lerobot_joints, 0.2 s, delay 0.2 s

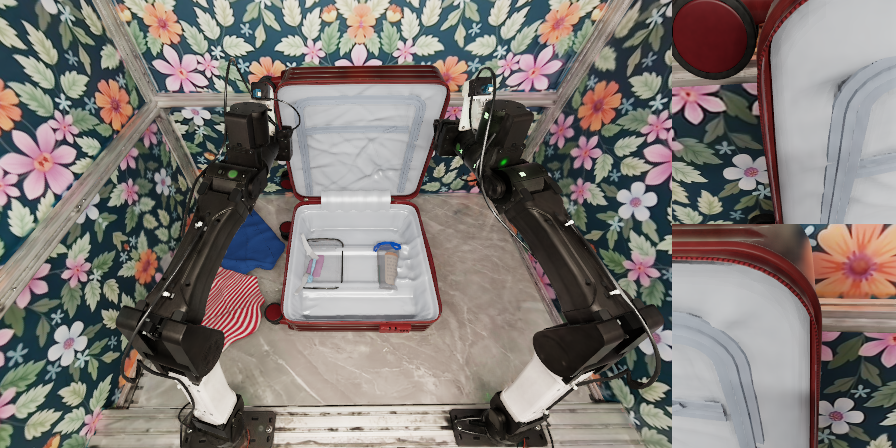R joints 15 101 116 -23 11 3, 526 -197 457, 99 8 -15, 7 -100 -2, 56. L joints -15 103 118 -27 -13 -1, 529 200 441, 98 -3 -22, -4 -100 -4, 56. Camera -47 62 805, 63 0 -77, -1 -100 0
{"right_j1.pos": 15.4, "right_j2.pos": 101.5, "right_j3.pos": 115.9, "right_j4.pos": -22.7, "right_j5.pos": 10.5, "right_j6.pos": 2.5, "right_grip.pos": 59, "left_j1.pos": -15.3, "left_j2.pos": 102.6, "left_j3.pos": 117.6, "left_j4.pos": -26.8, "left_j5.pos": -12.6, "left_j6.pos": -0.7, "left_grip.pos": 60}

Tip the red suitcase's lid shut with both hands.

{"right_j1.pos": 15.0, "right_j2.pos": 101.8, "right_j3.pos": 116.8, "right_j4.pos": -23.7, "right_j5.pos": 12.0, "right_j6.pos": 1.4, "right_grip.pos": 58, "left_j1.pos": -15.3, "left_j2.pos": 103.4, "left_j3.pos": 119.6, "left_j4.pos": -24.4, "left_j5.pos": -10.7, "left_j6.pos": -1.8, "left_grip.pos": 58}
